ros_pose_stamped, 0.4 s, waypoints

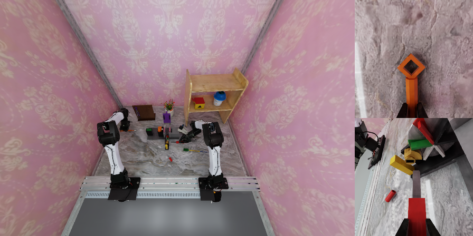R 298 -81 57, -36 82 -45, 75 -3 -66, 19. L 434 433 15, -1 25 -97, 100 1 0, 11. Camera -111 -54 898, 62 0 -79, 0 -100 0
right_pose: {position: {x: 0.2984, y: -0.0813, z: 0.0566}, orientation: {x: -0.714, y: -0.462, z: -0.084, w: 0.520}}
right_gripper: {position: 0.0195}
left_pose: {position: {x: 0.4340, y: 0.4333, z: 0.0146}, orientation: {x: -0.697, y: -0.705, z: -0.088, w: 0.091}}
left_gripper: {position: 0.0111}

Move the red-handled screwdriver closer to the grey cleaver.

right_pose: {position: {x: 0.2927, y: -0.0806, z: 0.0645}, orientation: {x: -0.712, y: -0.443, z: -0.067, w: 0.541}}
right_gripper: {position: 0.0070}
left_pose: {position: {x: 0.4338, y: 0.4331, z: 0.0146}, orientation: {x: -0.697, y: -0.705, z: -0.087, w: 0.091}}
left_gripper: {position: 0.0024}
